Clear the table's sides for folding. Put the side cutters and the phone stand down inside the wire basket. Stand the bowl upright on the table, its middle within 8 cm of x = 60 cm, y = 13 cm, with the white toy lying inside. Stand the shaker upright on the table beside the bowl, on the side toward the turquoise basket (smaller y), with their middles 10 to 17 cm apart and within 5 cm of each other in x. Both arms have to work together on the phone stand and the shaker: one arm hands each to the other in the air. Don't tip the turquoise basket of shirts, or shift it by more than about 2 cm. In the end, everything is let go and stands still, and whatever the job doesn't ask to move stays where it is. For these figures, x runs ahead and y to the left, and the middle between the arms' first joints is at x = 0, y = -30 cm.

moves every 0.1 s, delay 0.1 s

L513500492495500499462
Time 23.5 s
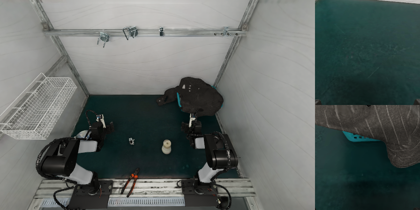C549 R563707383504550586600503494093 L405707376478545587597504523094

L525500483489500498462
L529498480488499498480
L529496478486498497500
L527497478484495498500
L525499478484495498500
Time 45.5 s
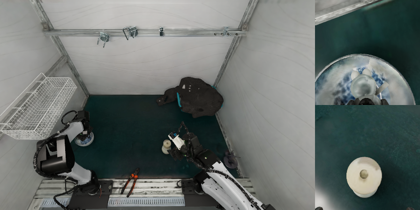C549 R524688330451571551572500569080 L375709353450585513532504595027

L507526491497499495490
L507526491497499495490
L507524490497499495490
L507523491497499495490
L507524490497499495490
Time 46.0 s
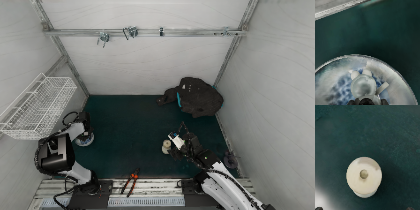C549 R524688330451571551572500569080 L375712353450585514532504595027

L507525490496499495490
L507523489496499495490
L507519490496499495490
L507517490497499495490
L507517489496499495490
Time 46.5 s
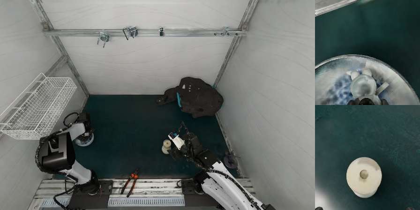C549 R524688330451570551572500569080 L375714353450585514532504595027

L507517489496499495490
L507517488496499495490
L506514490496499496490
L504509493498499497490
L502504497
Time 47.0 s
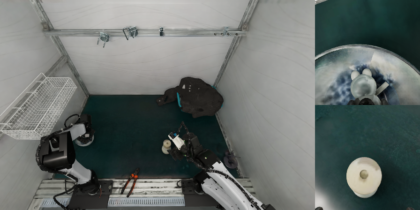C549 R524688330451570551572500569080 L376717351453587511531505595027

L501502497
L501501498
hold
hold
L501500499499500500514
L501500499499500500514
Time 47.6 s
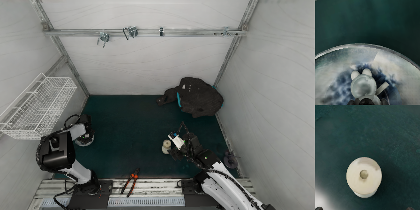C549 R524688330451570551572500569080 L376718351453588511531505595028

L501500499499500500512
hold
hold
hold
L500484500499501501500
L500468501
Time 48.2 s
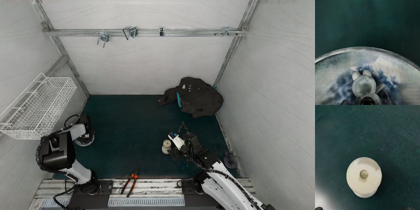C549 R524688330451570551572500569080 L376718351454588510530505595040

L499457509498505502500
L498450518498509504500
L499457528496515506500
L500466531492520508500
L504480529489523509500
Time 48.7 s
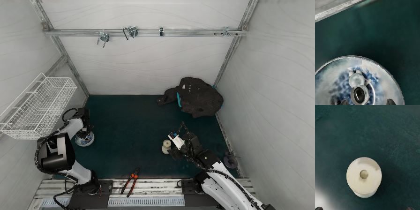C549 R524688330451570551572500569080 L376705356453588511537508592040

L507491525488525511500
L511499515489524511500
L514502510491522511500
L511506505494517510500
L508511500496513508500
